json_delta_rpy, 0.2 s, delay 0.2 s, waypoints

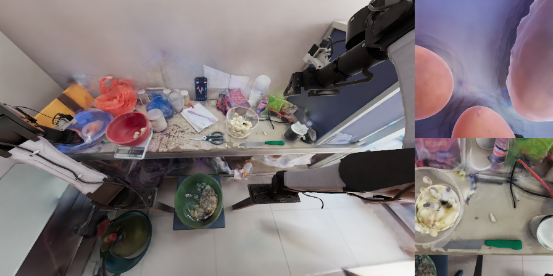R 279 -354 313, 51 0 -86, -1 -100 -1, 92. L 287 673 22, 33 -1 -94, -2 -100 0, 42. Camera -85 -1 555, 58 -4 -82, -4 -100 2

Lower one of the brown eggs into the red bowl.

{"right": {"position": {"x": -0.1, "y": 0.1, "z": 0.1}}, "left": {"position": {"x": 0.9, "y": -5.4, "z": 72.7}, "rotation": {"roll": 4.1, "pitch": -3.5, "yaw": 5.8}, "grip": 0.41}}
